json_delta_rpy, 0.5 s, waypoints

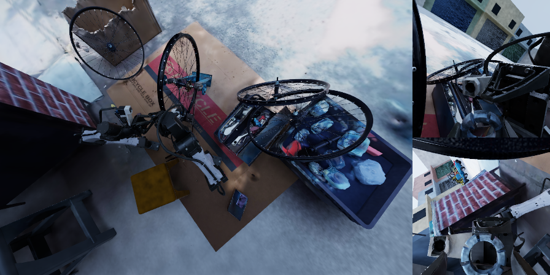R 118 -14 472, 20 94 -28, -49 -15 -86, 61. L 119 -2 465, 53 -84 12, -75 -40 52, 38. Camera 2 -359 1003, 16 15 -98, 23 -97 -11

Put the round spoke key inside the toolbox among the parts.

{"right": {"position": {"x": 3.4, "y": 0.6, "z": -8.1}, "rotation": {"roll": -0.8, "pitch": 1.1, "yaw": -1.2}, "grip": 0.32}, "left": {"position": {"x": -0.8, "y": 0.2, "z": 0.0}, "rotation": {"roll": -0.4, "pitch": -0.3, "yaw": -0.2}, "grip": 0.30}}
